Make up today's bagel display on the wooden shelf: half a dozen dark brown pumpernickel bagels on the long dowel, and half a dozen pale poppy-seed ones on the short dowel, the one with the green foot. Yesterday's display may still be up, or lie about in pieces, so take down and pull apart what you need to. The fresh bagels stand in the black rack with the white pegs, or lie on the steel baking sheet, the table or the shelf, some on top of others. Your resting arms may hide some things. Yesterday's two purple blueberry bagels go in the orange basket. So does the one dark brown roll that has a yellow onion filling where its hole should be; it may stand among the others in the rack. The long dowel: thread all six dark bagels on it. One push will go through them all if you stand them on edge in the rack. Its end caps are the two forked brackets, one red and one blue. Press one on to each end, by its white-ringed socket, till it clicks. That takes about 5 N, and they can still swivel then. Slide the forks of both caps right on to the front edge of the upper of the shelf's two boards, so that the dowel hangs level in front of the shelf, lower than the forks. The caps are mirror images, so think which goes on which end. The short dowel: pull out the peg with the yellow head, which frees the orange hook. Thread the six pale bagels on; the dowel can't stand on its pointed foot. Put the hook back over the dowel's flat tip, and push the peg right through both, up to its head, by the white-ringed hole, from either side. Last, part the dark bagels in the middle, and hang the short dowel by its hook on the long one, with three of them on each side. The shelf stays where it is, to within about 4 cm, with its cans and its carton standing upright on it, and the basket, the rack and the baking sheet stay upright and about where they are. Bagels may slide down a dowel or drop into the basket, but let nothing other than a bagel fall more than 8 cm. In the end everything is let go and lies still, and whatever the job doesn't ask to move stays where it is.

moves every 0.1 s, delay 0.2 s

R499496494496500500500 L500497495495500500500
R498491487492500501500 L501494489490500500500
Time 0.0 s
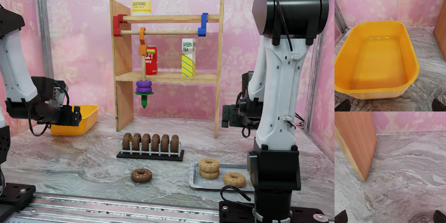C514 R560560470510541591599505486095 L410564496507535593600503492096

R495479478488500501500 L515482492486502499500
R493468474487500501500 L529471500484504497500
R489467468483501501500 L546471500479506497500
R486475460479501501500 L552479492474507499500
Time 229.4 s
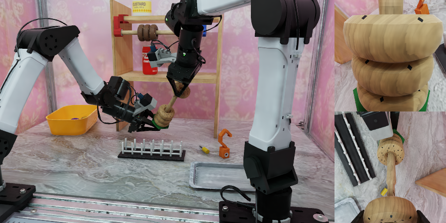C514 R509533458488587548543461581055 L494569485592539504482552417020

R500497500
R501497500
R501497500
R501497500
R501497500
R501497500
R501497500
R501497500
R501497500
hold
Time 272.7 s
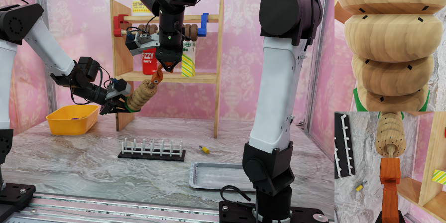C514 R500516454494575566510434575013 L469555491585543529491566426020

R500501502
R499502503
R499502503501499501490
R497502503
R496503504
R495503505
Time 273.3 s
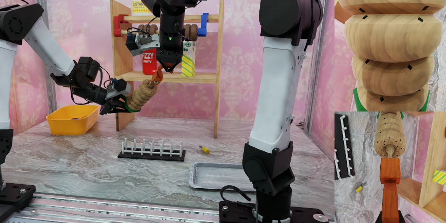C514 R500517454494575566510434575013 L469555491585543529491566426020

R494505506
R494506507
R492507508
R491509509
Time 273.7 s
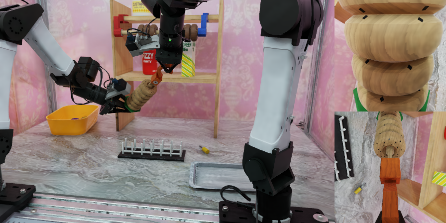C514 R500517455493574567510434574013 L469555492585543529492566425020

R490510510
R492509508
R493507506
R495505505
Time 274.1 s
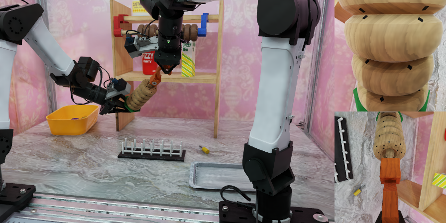C514 R499519456493574567510434574013 L469555492585543529492566425020

R495505504
R495505504
R495505504
R495504504
R497503502
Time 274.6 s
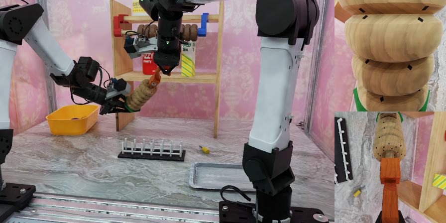C514 R498519457493574567510434574013 L469555492585543529492566425020

hold
hold
hold
R500500500500500500528
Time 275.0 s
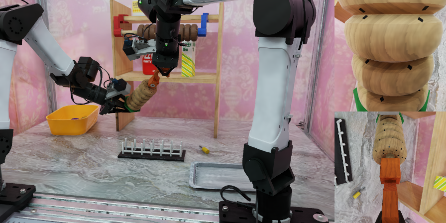C514 R498520458493574567510434574013 L469555492585543529492566426020

R500500500500500500528
R500500500500500500520
hold
hold
hold
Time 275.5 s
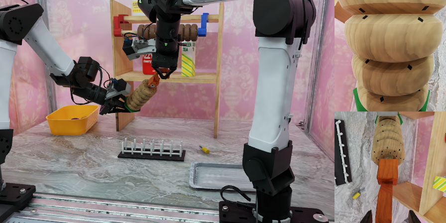C514 R497520458493574567510434574040 L469555492585543529491567426020

R508495490498500499500
R515489482
R522486479498504508500
R527482480499509517500
R536505486497518527500
R541531493494524532500
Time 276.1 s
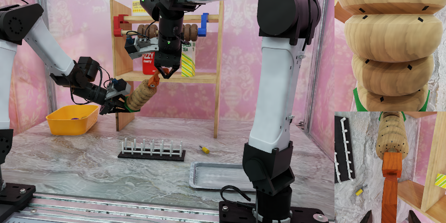C514 R502517454491574566515435575040 L469555492585543529491567426020

R540552495492527536500
R535554497494528539500
R526547501499527542500
R522542506503527542500
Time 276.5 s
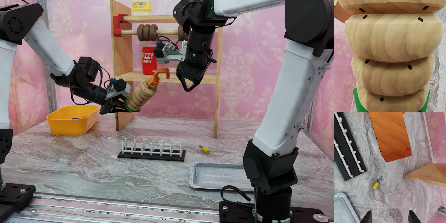C514 R519535450489578561552452571040 L469555492585543529491567426020

R516542515505525540500
R513544522506524538500
R509542527506520532500
R506540530506516526500
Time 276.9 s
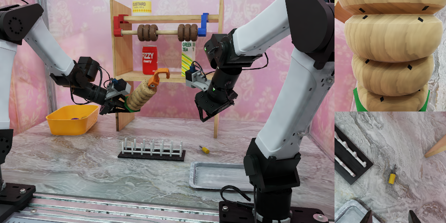C514 R530556449482576563584478550040 L469555492585543529491567426020

R502529525505511519500
R501521520505508514500
R499504515506504510500
R498496511506502506500
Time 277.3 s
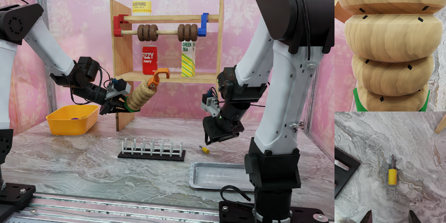C514 R534573453478575563593496537040 L469555492585543529491567426020

R498492507505501504500
R498494504503501503500
R499496502502501502500
R499497501
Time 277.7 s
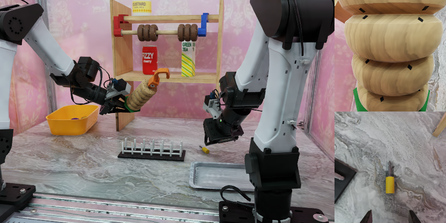C514 R533573456477571566594498535040 L469555492585543529491567426020

R499498500
hold
hold
R500498500
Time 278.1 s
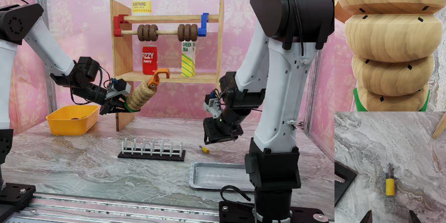C514 R533573456476571567594499534040 L469555492585543529491566426020

R497504511502498501488
R494512520504497501488
R493521525503498501494
R492522527
